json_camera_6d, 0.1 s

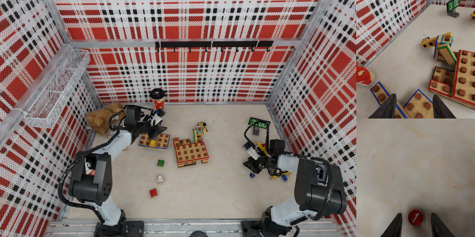R 362 226 947, -36 19 91, 77 -49 41, 39. L -77 33 908, 69 -7 72, 52 74 -42, 47. Camera 899, -1 -64 -77
{"right": {"position": [0.362, 0.226, 0.947], "rotation": [-0.524, -0.851, -0.032, 0.770, -0.489, 0.409], "gripper": 0.039}, "left": {"position": [-0.077, 0.033, 0.908], "rotation": [0.502, -0.669, -0.548, 0.523, 0.739, -0.424], "gripper": 0.047}}

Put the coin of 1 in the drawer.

{"right": {"position": [0.362, 0.232, 0.951], "rotation": [-0.523, -0.852, -0.030, 0.771, -0.488, 0.408], "gripper": 0.039}, "left": {"position": [-0.078, 0.033, 0.908], "rotation": [0.501, -0.670, -0.548, 0.524, 0.739, -0.424], "gripper": 0.048}}
